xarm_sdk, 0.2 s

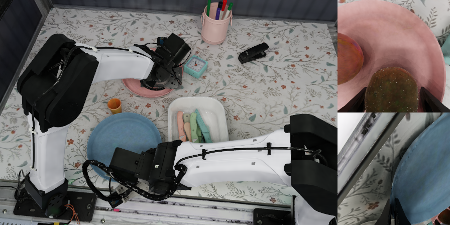R 99 75 33, 33 23 -92, 69 61 40, 7. L 411 69 23, 52 3 -85, 4 -100 -1, 76. Camera -105 2 703, 50 4 -87, 9 -100 0
right.set_servo_cartesian([98.9, 74.8, 33.1, 156.5, 2.1, 130.4])
right.set_gripper_position(63)
left.set_servo_cartesian([411.2, 68.7, 23.0, -179.3, -31.5, 2.0])
left.set_gripper_position(682)

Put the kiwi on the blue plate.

right.set_servo_cartesian([93.4, 70.1, 24.4, 158.3, 1.3, 129.9])
right.set_gripper_position(0)
left.set_servo_cartesian([413.6, 69.8, 24.3, -179.9, -31.6, 2.1])
left.set_gripper_position(563)
